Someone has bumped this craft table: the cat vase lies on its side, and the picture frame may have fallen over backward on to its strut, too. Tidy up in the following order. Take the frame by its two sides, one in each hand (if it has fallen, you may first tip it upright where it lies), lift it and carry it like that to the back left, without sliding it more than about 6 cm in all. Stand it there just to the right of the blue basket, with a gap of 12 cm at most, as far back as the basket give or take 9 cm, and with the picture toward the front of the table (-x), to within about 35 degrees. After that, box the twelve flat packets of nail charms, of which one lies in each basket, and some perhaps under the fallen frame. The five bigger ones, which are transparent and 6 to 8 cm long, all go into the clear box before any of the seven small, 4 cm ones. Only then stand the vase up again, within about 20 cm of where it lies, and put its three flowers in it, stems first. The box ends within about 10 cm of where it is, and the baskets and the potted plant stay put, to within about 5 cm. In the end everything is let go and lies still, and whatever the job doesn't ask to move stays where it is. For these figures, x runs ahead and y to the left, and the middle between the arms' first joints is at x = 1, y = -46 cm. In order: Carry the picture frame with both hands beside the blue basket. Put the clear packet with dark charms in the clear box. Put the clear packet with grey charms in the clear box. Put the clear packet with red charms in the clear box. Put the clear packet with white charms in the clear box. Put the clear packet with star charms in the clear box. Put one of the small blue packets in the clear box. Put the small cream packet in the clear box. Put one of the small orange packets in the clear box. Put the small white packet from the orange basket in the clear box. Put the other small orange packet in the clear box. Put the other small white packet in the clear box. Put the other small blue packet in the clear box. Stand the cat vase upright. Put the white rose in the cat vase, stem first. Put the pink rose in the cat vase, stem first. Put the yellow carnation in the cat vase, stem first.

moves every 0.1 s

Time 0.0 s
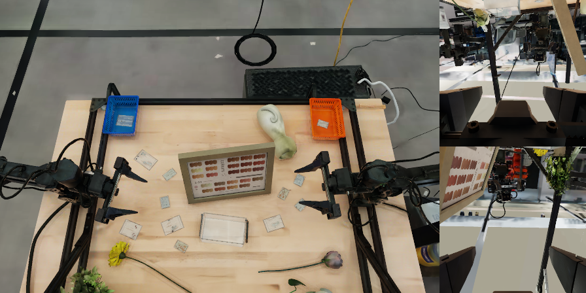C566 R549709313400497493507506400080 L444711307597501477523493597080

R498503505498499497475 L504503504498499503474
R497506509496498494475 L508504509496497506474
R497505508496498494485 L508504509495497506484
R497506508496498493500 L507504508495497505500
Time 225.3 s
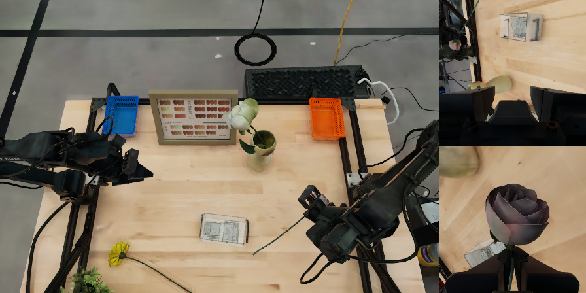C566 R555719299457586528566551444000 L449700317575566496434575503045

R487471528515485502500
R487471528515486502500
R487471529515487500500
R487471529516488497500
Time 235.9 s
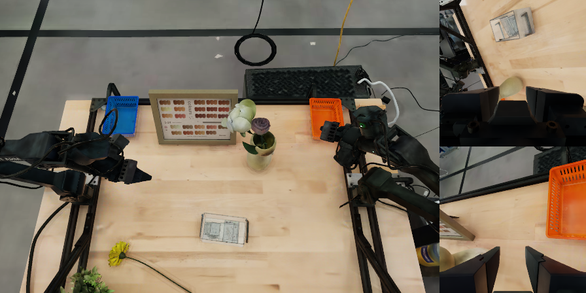C566 R576718362452567557585553509026 L449700317575566496442569543033

L500500500545538498500
L500499500545538498500
L500500500545537498500
L500500501544537498500
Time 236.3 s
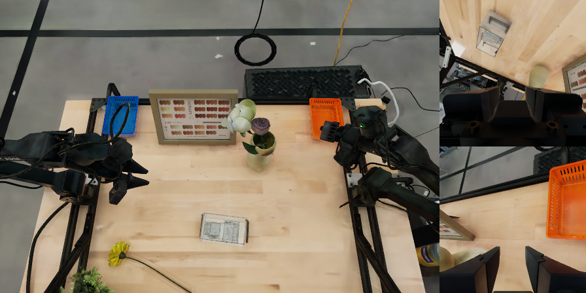C566 R576718362452567557585553509026 L449700317575566496483526595031

L500501500545537498500
L501499500545538498500
L500500499545538498500
L500499501545537498500
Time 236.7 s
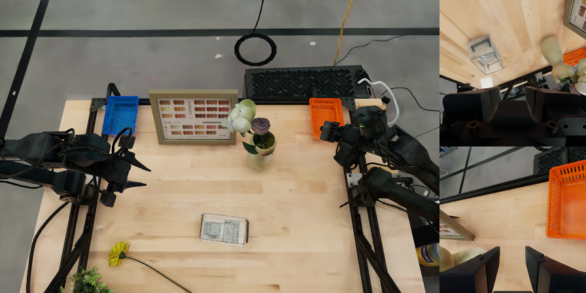C566 R576718362452567557585553509026 L449701317575566496535465587031

L500500500545537498500
L500499500545538498500
L500501501545538498500
L499504496528528499500
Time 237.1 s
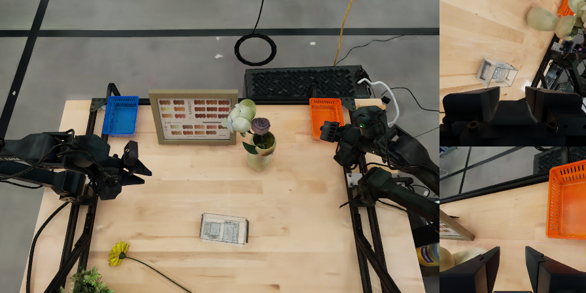C566 R576718362452567557585553509026 L449701317575566496563430533031

L498508492511518501500
L497510489502513503500
L497511489502514503500
L497510490502514502500
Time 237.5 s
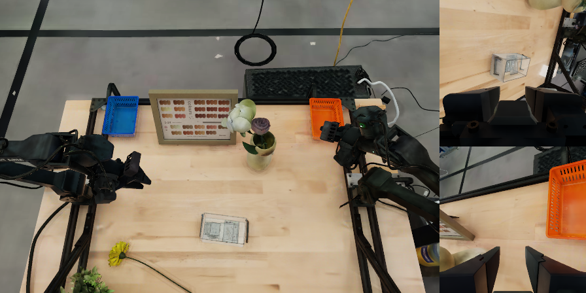C566 R576718362452567557585553509026 L448704313571568484570429508031

L497510490502513502500
L497511489503513503500
L497510489503513503500
L497511490503513503500
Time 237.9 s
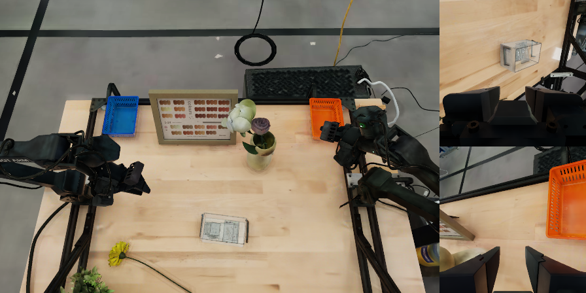C566 R576718362452567557585553509026 L446708309565572474573432493031

L496511489502514503500
L496510490502514502500
L497510490502514502500
L497511490503513503500
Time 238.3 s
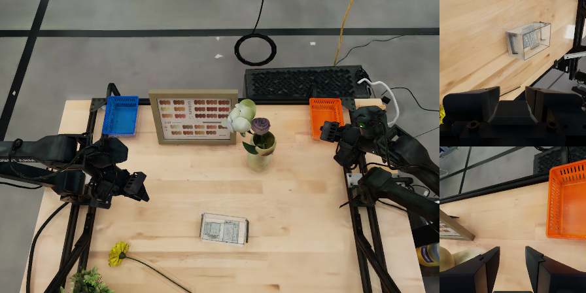C566 R576718362452567557585553509026 L445712305557574465572434477031

L497510490503513503500
L497510490503513502500
L497510489502514502500
L496510490502513503500
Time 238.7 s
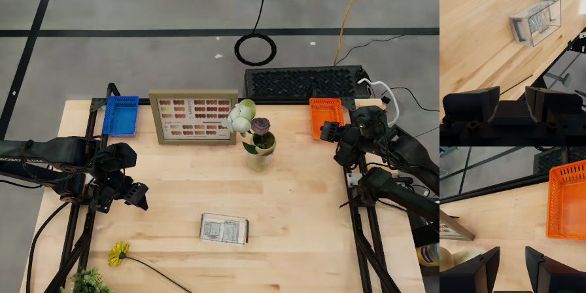C566 R576718362452567557585553509026 L444717301547578458568438461031

L496510490502513503500
L497510490503514502500
L497510490503513502500
L497510491503513502500
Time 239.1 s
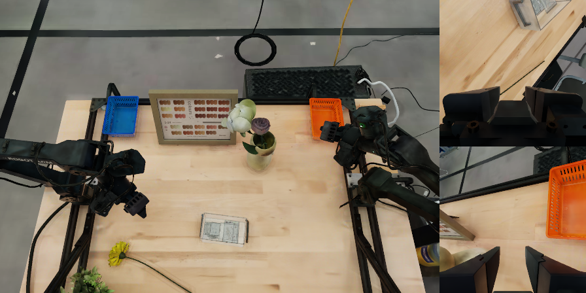C566 R576718362452567557585553509026 L442721297536581453562442447031

L496510490502513503500
L497510490502513503500
L497509490503513502500
L497510490503514502500
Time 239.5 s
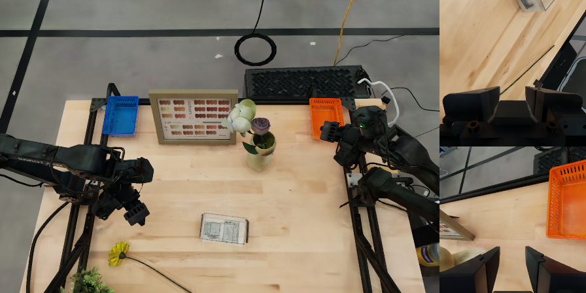C566 R576718362452567557585553509026 L441725293524583450553446435031

L496510491503513503500
L496510491502513503500
L497510490502514502500
L498509490502513502500
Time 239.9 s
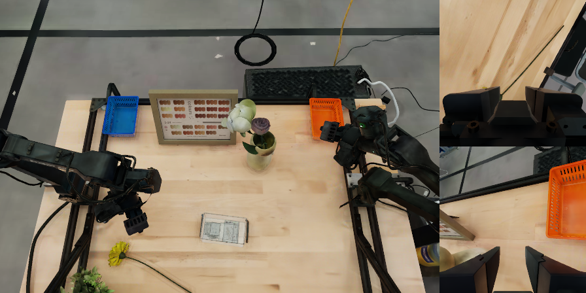C566 R576718362452567557585553509026 L439729289511586449541450424031

L497509490503513502500
L497510490503513503500
L497510491503513502500
L497510491503514502500
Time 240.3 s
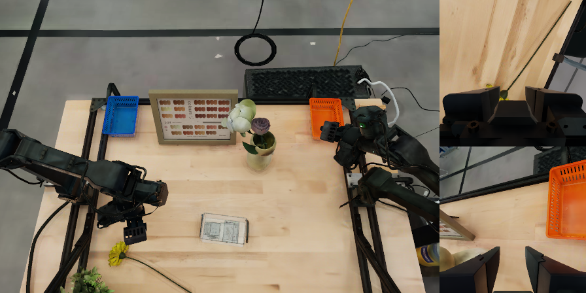C566 R576718362452567557585553509026 L438732285499588452528454416031

L497510491503514503500
L496510491502513503500
L497509491502513502500
L497510491503513502500
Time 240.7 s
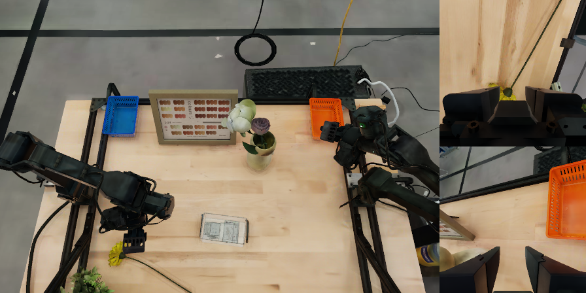C566 R576718362452567557585553509026 L437736281487589456513457411031

L497510491503513502500
L497510491502513502500
L497510490502514502500
L497510491503513502500
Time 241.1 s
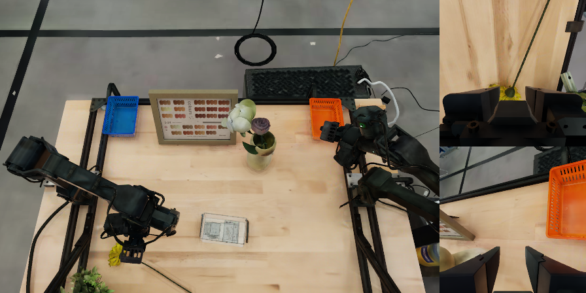C566 R576718362452567557585553509026 L436741277477590462497460408031

L497510492503512503500
L497510491502513503500
L496511491502513503500
L498507494502509501500
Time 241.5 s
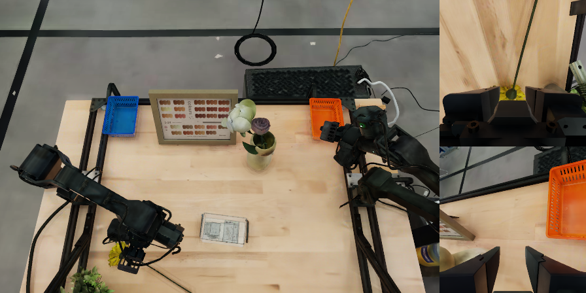C566 R576718362452567557585553509026 L434745274468590470483463409031

L498507495501505500500
L497509495501504501500
L496511495501505501500
L497509495501505501500
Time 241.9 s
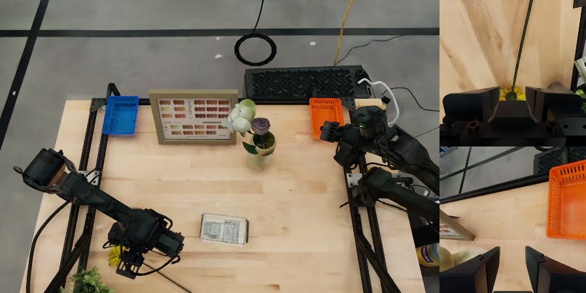C566 R576718362452567557585553509026 L433748272465590473478464409031

L498508496501504501500
L497508496501503500500
L498507497501503500500
L498506498
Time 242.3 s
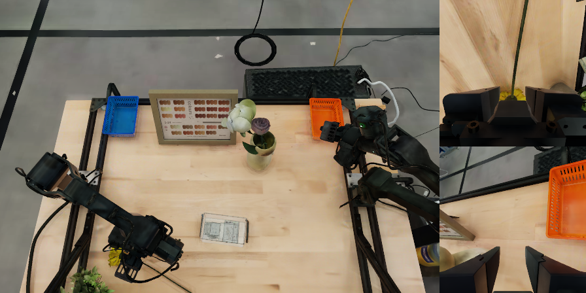C566 R576718362452567557585553509026 L432751271463590476474465410031

L498506499
L498506499
L498505499
L498505499
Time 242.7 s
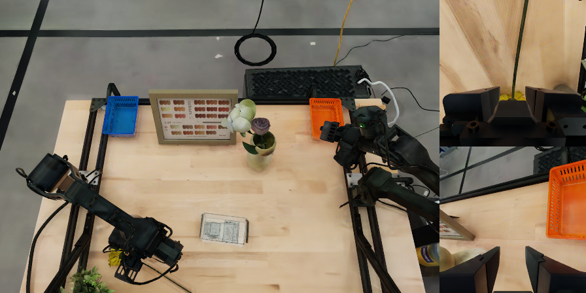C566 R576718362452567557585553509026 L431753270463590476473465410031

L498505499
L498505498
L499504498
L499504499
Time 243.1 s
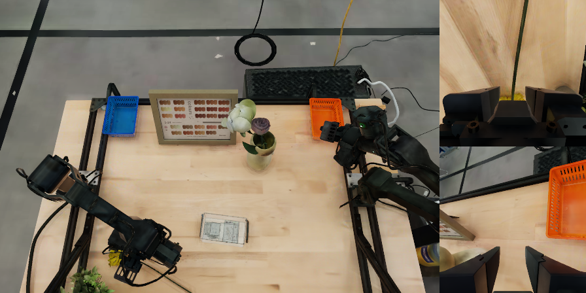C566 R576718362452567557585553509026 L430755270463590476473465410031

L498505499
L498505499
L498505498
L498504499
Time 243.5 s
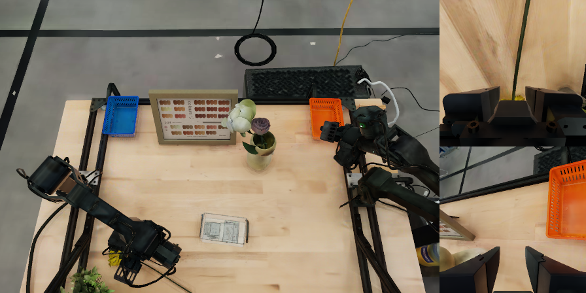C566 R576718362452567557585553509026 L430756269463590476473465410031

L499502500
hold
hold
hold
L500500499500500500468
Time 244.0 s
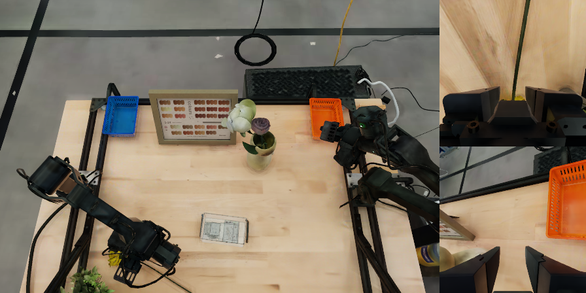C566 R576718362452567557585553509026 L429757269463590476473465410025

L500501500500500500468
L501500500500500500481
hold
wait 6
L501484501499498499497
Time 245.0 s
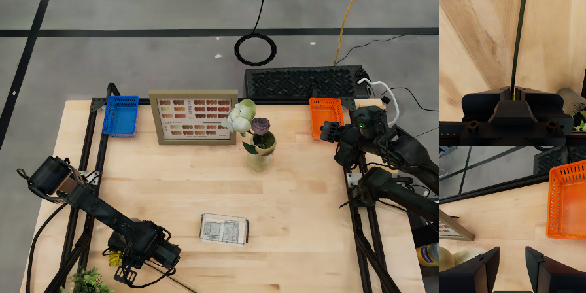C566 R576718362452567557585553509026 L430756269463590476473465410003

L504469502499496498497
L511467505498489497497
L517473509498484495497
L520477510498481494497
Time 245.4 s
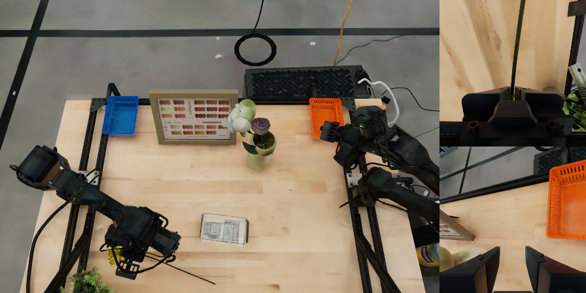C566 R576718362452567557585553509026 L434744272472591469487464408003

L520479510498481493497
L520480511498481494497
L521480511498480494497
L520480511498480494497
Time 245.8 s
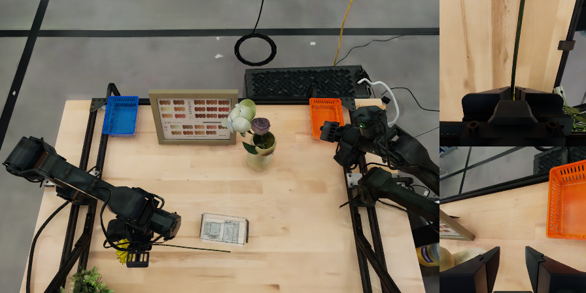C566 R576718362452567557585553509026 L442736276489592461509462408003

L521479510497481493497
L521479510497481493497
L521479511498481494497
L512487507499488496497
